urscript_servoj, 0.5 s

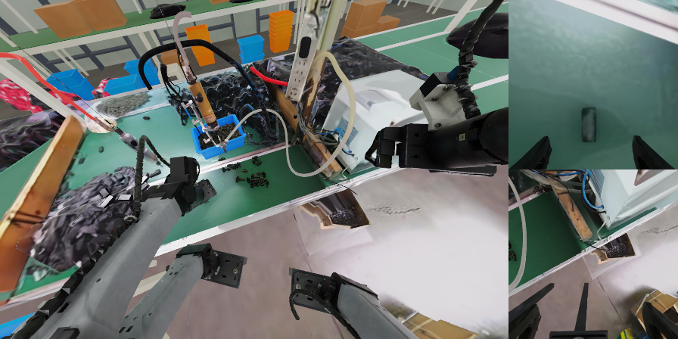R joints -12 76 98 -85 -5 -12, 270 -224 302, 46 -1 -89, 1 -100 2, 93. L joints 17 61 31 -38 -10 -27, 206 279 54, 31 29 -91, 72 -69 3, 74. Camera 56 1 550, 50 17 -85, 19 -98 -8
servoj([-0.2098, 1.3313, 1.7087, -1.4752, -0.0849, -0.2047]) # right
rq_move(0) # right
servoj([0.2978, 1.0571, 0.5383, -0.6549, -0.1817, -0.4735]) # left
rq_move(53) # left

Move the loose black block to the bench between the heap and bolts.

servoj([0.2408, 1.0052, 0.7851, -1.0270, -0.2077, -0.5346]) # left
rq_move(49) # left
